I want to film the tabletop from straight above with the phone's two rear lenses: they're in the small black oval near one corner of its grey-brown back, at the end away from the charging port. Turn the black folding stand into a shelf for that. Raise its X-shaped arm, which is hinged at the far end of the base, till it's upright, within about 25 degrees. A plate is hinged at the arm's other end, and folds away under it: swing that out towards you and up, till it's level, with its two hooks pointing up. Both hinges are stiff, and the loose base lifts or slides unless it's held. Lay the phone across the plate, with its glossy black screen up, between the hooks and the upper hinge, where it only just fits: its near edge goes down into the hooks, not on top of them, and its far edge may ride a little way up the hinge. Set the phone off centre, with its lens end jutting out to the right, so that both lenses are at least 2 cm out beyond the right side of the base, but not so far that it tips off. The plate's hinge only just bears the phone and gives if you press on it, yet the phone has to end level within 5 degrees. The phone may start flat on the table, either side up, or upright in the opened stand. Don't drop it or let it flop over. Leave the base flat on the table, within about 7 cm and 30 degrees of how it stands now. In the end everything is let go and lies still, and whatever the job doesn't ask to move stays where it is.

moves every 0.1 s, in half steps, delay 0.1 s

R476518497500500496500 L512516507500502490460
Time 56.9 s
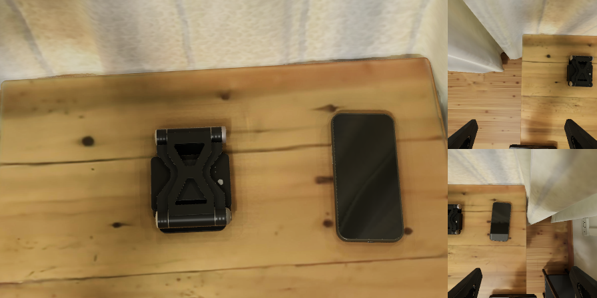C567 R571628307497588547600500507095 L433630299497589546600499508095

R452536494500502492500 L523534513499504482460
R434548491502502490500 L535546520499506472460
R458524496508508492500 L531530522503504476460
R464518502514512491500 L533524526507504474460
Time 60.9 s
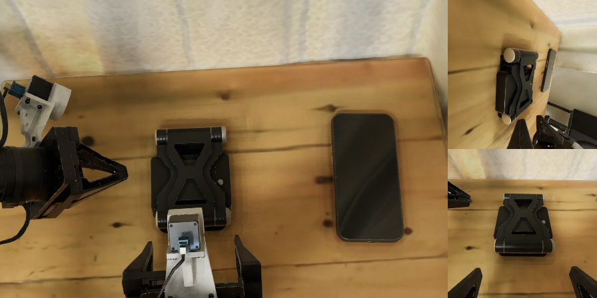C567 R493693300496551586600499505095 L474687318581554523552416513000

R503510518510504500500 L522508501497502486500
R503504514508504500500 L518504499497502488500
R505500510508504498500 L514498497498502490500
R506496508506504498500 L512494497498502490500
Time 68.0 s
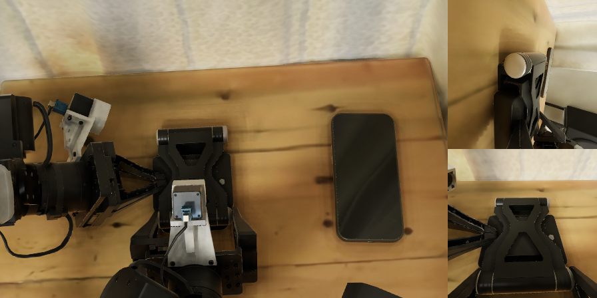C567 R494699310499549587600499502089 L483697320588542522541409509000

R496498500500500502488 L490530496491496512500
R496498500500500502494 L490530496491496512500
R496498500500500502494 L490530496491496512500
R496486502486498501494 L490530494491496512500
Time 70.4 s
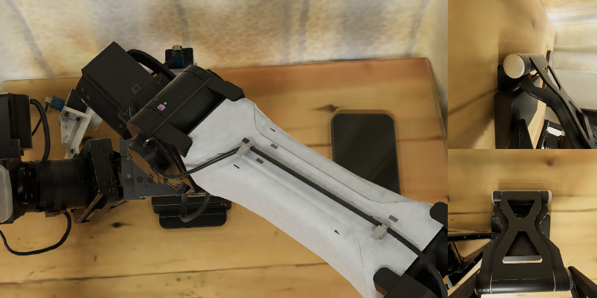C567 R493683317502597524600497504088 L483697321588542524541409507000

R500486500 L493530486488498509500
R498486500 L493530486487498511500
R498486502 L493530488487498511500
R498486502 L493530488487496511500
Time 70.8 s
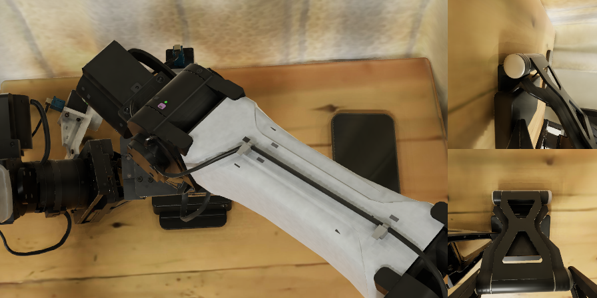C567 R493683317502597524600497504088 L483697321588541524541409507000

R498488502 L493530490489496511500
R498488502 L491530490489496511500
R498490502 L491530490489496511500
R498490504 L493530490489496511500
R498490504 L493530490489496511500
R498490504 L491530490489496511500
R500490504 L491530490489496511500
R500490504 L491530490489496511500
R500490504 L493530490489496511500
R498490502 L493530490489496511500
R498490502 L491530490489496511500
R498492502 L491530490489496511500
R500494502 L491530490489496511500
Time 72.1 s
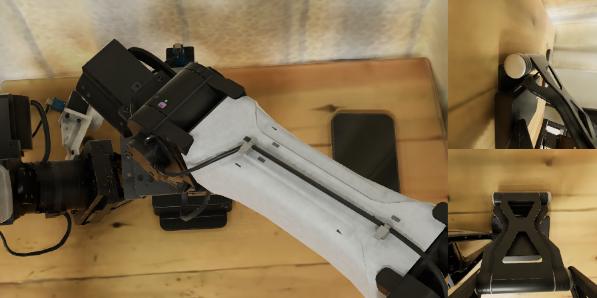C567 R493683317502597524600497504088 L483697320588541523541409508000

R500496502 L490530492489496511500
L490530492489496513500
L490530492489496513500
L490530492489496513500
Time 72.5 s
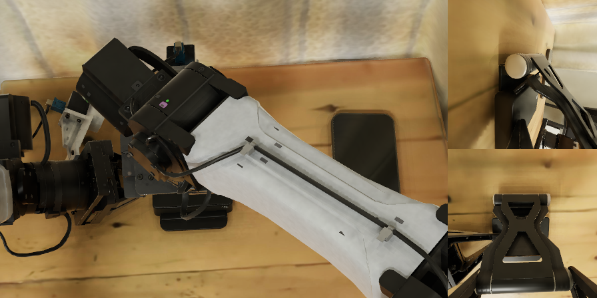C567 R493682317501597525600497504088 L483697320588541523540409508000

L490530494489496513500
R494498502500500502514 L490530494491496514500
R492498504500500502508 L490530494491496514500
R494502504514500501506 L490528494491496514500
R504538496520500493500 L490530494491496514500
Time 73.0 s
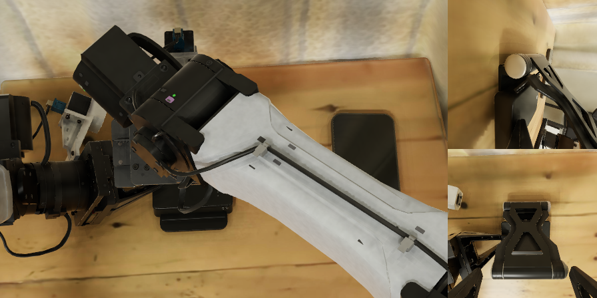C567 R491674320495595531600504503094 L483697320588541523540409508000

R517576489525502483500 L490530494491496514500
R517588489529502479500 L490530494491496514500
R514582499535502482500 L490530494491496514500
R514570507541504484500 L490530494491496514500
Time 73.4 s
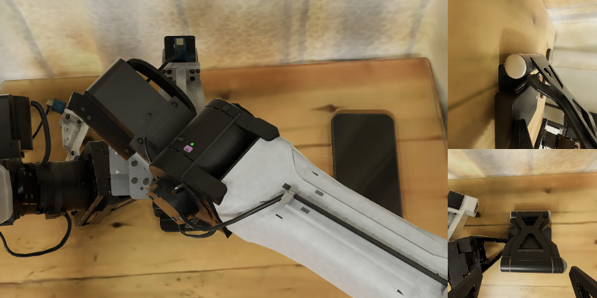C567 R491673318492588547600506504094 L483697320588541523540409508000

R514564509543506484500 L490530494491496514500
R511562511545506484500 L490530494491496514500
R512564509545506484500 L490530494491496514500
R516562509545506484500 L490530494491496514500
